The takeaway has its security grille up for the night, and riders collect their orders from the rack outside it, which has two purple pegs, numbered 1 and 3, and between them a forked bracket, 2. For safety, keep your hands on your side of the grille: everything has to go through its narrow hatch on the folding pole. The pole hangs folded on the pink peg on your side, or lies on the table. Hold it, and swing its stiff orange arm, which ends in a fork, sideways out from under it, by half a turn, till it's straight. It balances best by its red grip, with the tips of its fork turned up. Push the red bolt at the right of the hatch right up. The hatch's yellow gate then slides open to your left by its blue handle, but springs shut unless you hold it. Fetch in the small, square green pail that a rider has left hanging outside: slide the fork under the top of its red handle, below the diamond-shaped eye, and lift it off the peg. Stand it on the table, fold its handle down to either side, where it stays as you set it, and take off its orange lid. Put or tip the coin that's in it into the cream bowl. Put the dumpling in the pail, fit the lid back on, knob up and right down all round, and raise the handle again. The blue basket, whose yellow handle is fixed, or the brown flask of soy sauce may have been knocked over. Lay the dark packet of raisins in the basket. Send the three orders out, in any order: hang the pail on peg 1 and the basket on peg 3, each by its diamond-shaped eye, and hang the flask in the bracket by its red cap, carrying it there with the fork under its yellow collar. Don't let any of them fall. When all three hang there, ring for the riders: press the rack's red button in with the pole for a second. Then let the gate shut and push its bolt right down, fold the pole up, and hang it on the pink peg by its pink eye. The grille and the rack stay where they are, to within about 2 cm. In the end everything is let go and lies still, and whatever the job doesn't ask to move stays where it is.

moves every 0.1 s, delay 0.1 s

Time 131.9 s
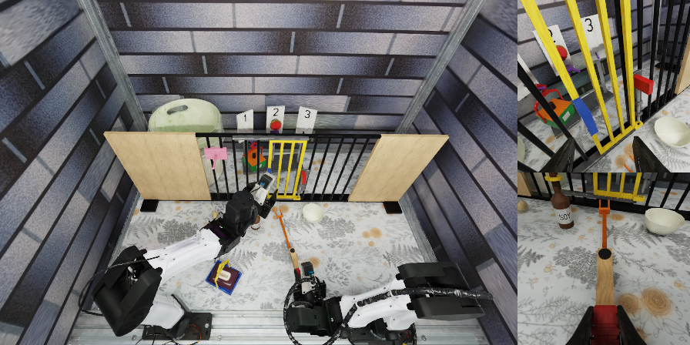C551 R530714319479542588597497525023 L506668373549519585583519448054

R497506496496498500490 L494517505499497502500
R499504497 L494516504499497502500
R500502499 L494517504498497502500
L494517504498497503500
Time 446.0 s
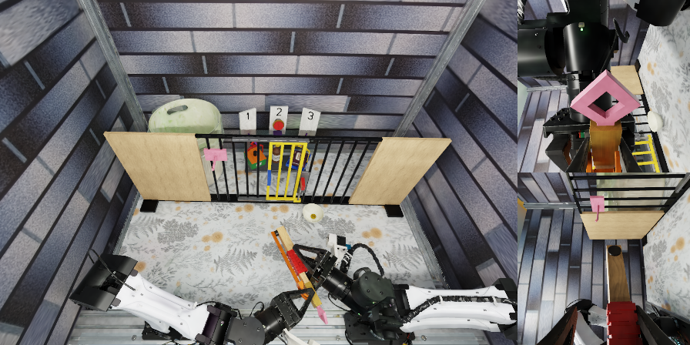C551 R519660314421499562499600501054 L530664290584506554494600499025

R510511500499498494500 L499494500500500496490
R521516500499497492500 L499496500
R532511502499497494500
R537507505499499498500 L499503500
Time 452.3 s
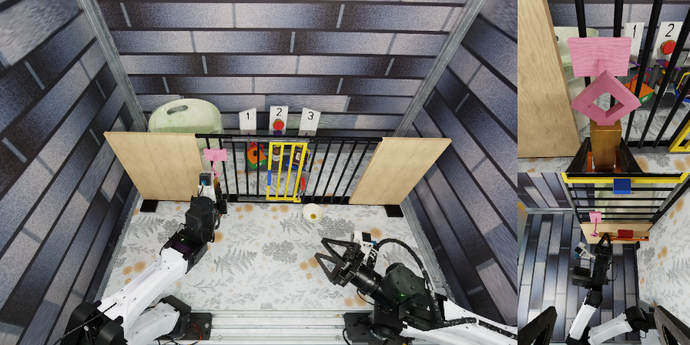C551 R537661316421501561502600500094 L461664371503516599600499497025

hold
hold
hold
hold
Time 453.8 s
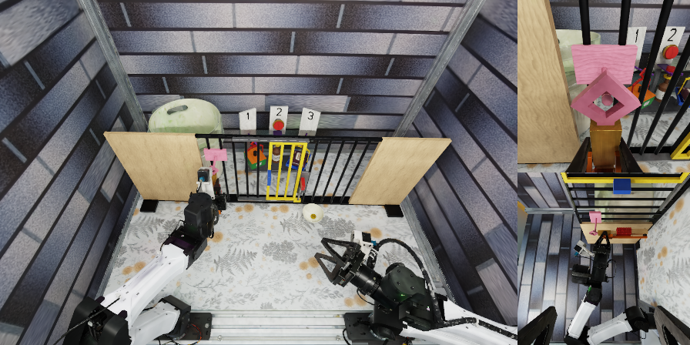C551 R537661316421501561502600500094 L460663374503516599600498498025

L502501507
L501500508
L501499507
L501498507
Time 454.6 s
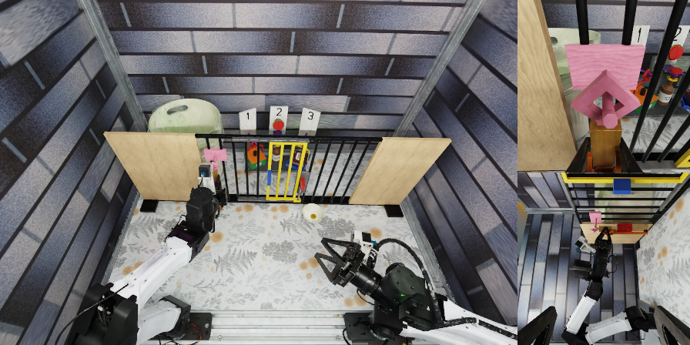C551 R537661316421501561502600500094 L460664379503516599600497498025

L501500508
L501500505
L501499503
L501499501
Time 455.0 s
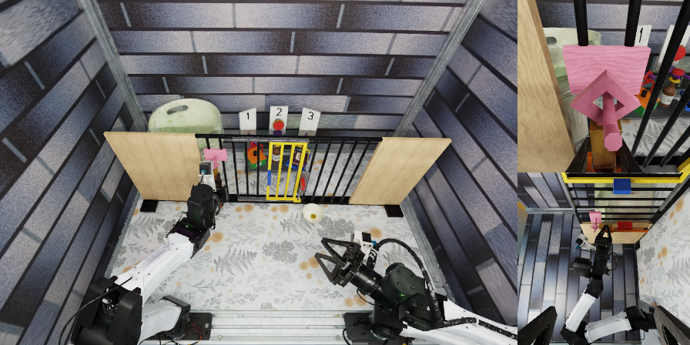C551 R537661316421501561502600500094 L460664381503516599600497497025

hold
hold
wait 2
L501505500
L502509500
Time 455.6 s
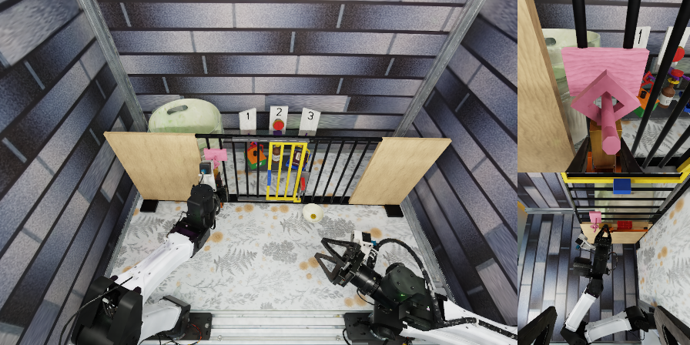C551 R537661316421501561502600500094 L460664382503515599600497497025

L502509500
L501509499
L501510498
L500510497
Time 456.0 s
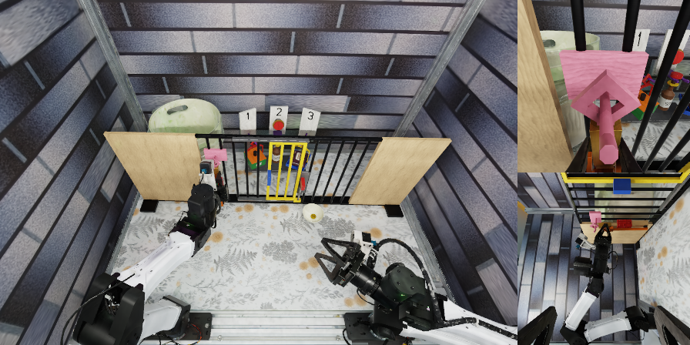C551 R537661316421501561502600500094 L461664382503514599600496497025

L500511497498500502527
L500511497498500502527
L500511497498500502523
L500519496494500503500
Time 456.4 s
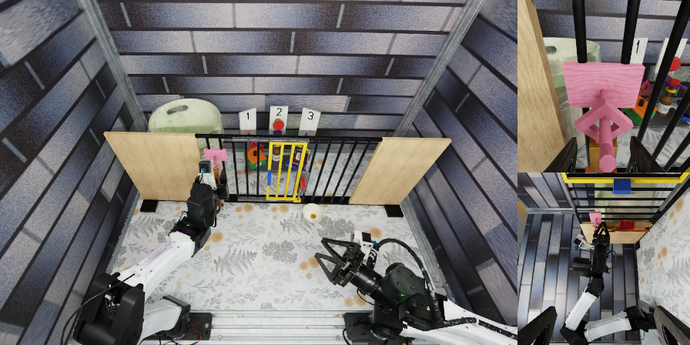C551 R537661316421501561502600500094 L461661383504509599600495497049

L500522496492500503500
L499519497493500503500
L499514498494500502500
L497511486495499502540
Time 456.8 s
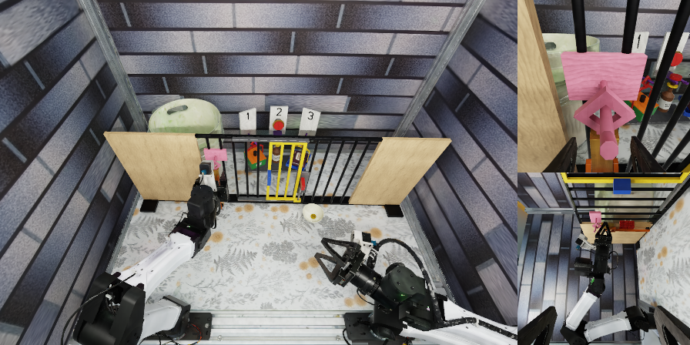C551 R537661316421501561502600500094 L461664382503513599600497497050

L496508475495498502540
L496504478497498501527
L497497479499498500507
L497498481
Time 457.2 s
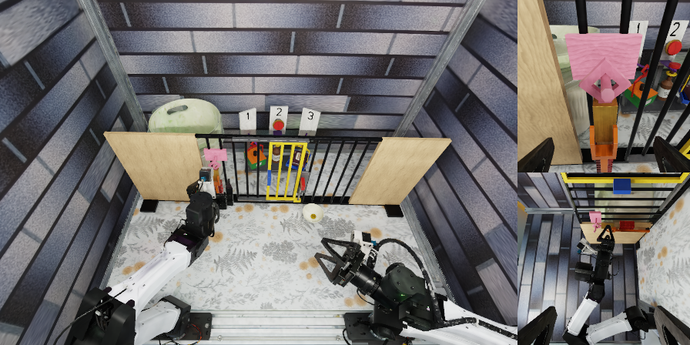C551 R537661316421501561502600500094 L460666376503516599600499497093

L499500479499499500500
L498498485
L498499489
L499500491
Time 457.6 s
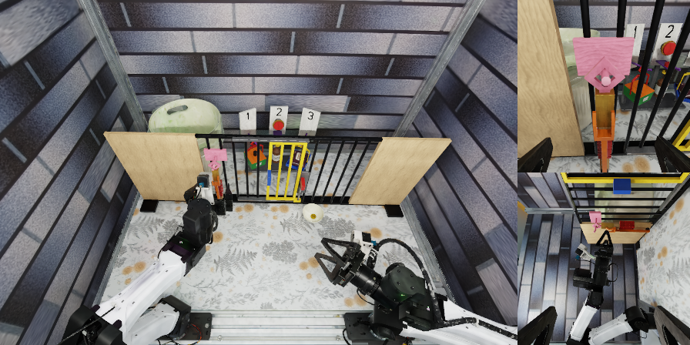C551 R537661316421501561502600500094 L460664370503515599600499497094

L500500490500500499500
L499498490
L499498490
L500498491
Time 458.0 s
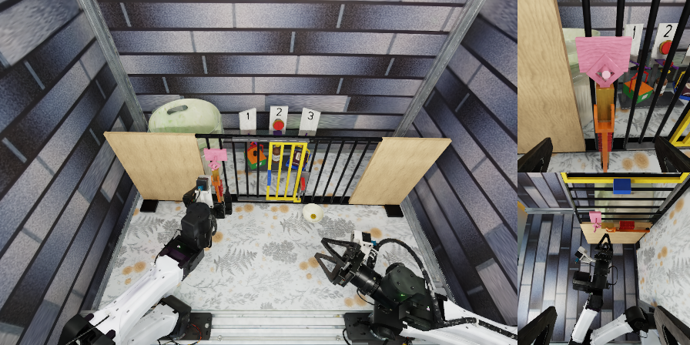C551 R537661316421501561502600500094 L460664367503515599600499497094

L500498491
L499500494
L499501497
L499502499
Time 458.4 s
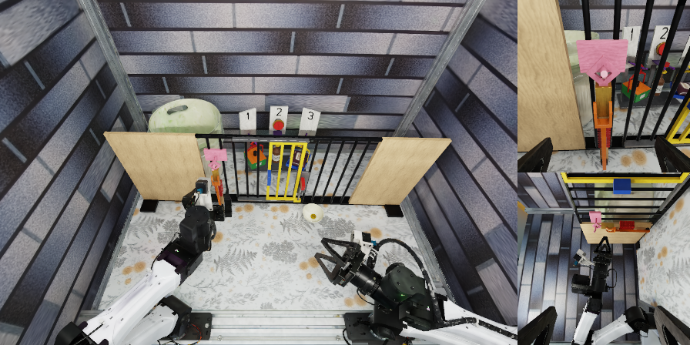C551 R537661316421501561502600500094 L460663365504515599600499496094

hold
hold
hold
hold
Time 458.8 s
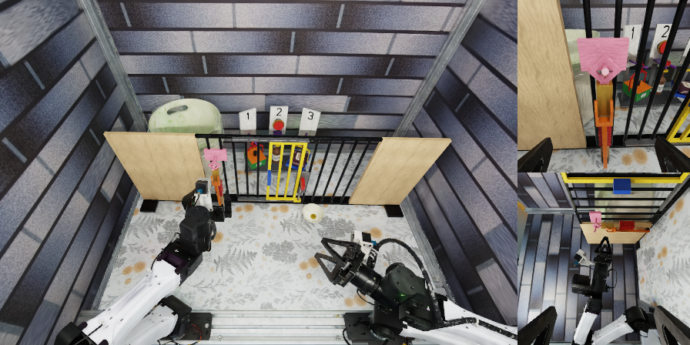C551 R537661316421501561502600500094 L460664365503515599600500497094

hold
hold
hold
hold
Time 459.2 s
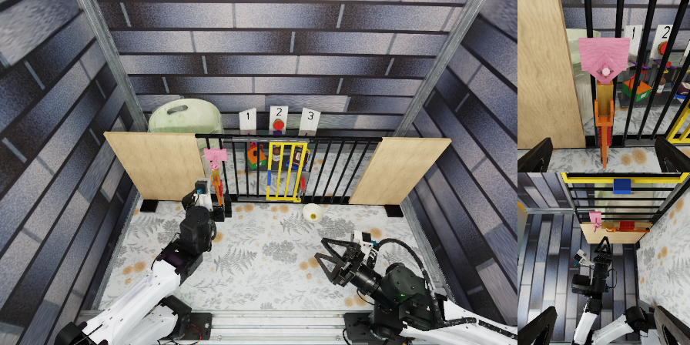C551 R537661316421501561502600500094 L460664365503515599600499497095

hold
hold
hold
hold
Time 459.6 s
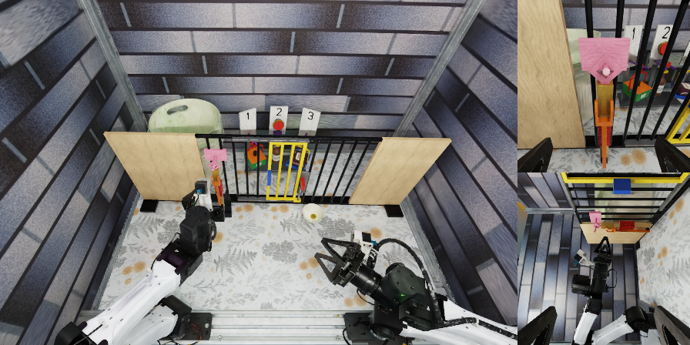C551 R537661316421501561502600500094 L460664365503515599600498498095

hold
hold
hold
hold
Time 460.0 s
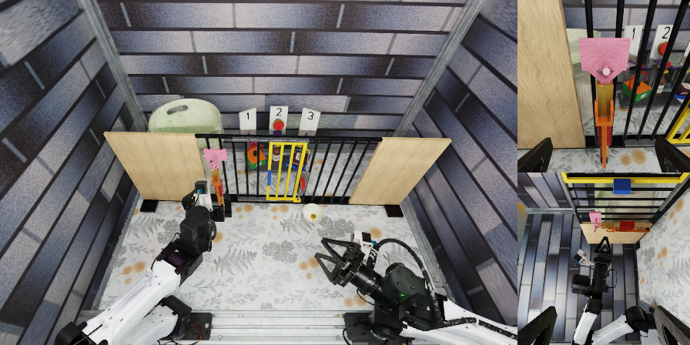C551 R537661316421501561502600500094 L460664365503515599600498498095

done
